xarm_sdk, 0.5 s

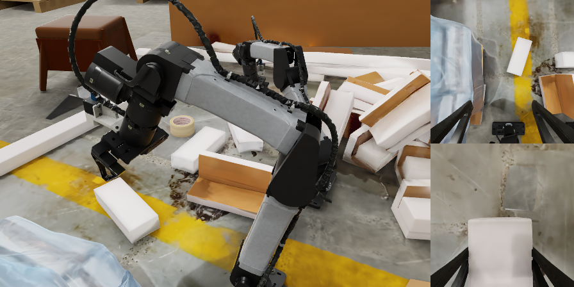R 401 -577 100, 2 -42 -91, -100 -5 0, 83. L 279 277 310, 49 -1 -87, 2 -100 2, 93. Camera -143 626 684, 44 -72 -54, -85 -52 0
right.set_servo_cartesian([400.5, -577.5, 99.5, 179.8, -24.8, -87.3])
right.set_gripper_position(755)
left.set_servo_cartesian([279.3, 277.4, 309.9, 178.7, -29.3, 1.7])
left.set_gripper_position(850)

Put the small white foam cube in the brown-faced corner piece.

right.set_servo_cartesian([480.9, -429.1, 160.6, 183.8, -22.1, -48.7])
right.set_gripper_position(723)
left.set_servo_cartesian([279.3, 277.3, 309.9, 178.7, -29.3, 1.7])
